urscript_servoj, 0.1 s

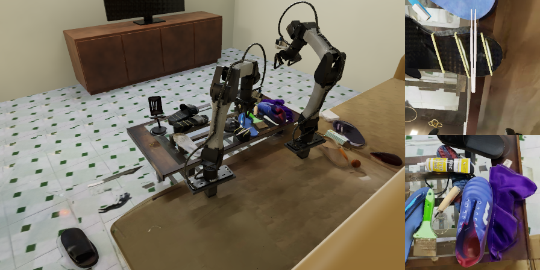R joints -12 78 99 -82 -7 -11, 287 -322 318, 49 2 -87, 1 -100 -1, 93. L joints -58 109 100 -82 -1 23, 191 -17 156, 0 1 -100, -99 -17 -1, 45. Camera -754 717 826, 73 -39 -56, -47 -88 -1
servoj([-0.2171, 1.3639, 1.7305, -1.4338, -0.1241, -0.1938]) # right
rq_move(0) # right
servoj([-1.0095, 1.8989, 1.7401, -1.4256, -0.0122, 0.3949]) # left
rq_move(132) # left

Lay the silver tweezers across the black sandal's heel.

servoj([-1.0070, 1.8878, 1.7434, -1.4322, -0.0039, 0.3963]) # left
rq_move(133) # left
